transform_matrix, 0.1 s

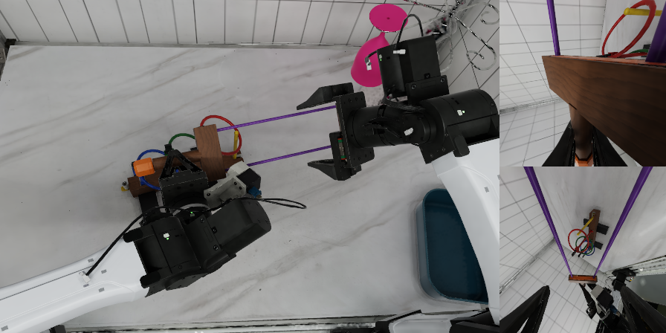R 312 -131 303, 29 61 -73, -84 -21 -51, 90. L 282 82 269, 93 26 -27, -28 -2 -96, 20. Camera 0 11 849, 42 -7 -90, -3 -100 6
right matrix: 0.463 -0.837 0.293 0.312 -0.762 -0.207 0.614 -0.131 -0.453 -0.507 -0.733 0.303; gripper: 0.090
left matrix: 0.252 -0.278 0.927 0.282 -0.966 -0.021 0.256 0.082 -0.052 -0.960 -0.273 0.269; gripper: 0.020

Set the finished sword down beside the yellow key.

right matrix: 0.470 -0.829 0.303 0.312 -0.762 -0.207 0.614 -0.131 -0.446 -0.519 -0.729 0.306
left matrix: 0.250 -0.352 0.902 0.286 -0.956 0.058 0.287 0.116 -0.154 -0.934 -0.322 0.302; gripper: 0.007
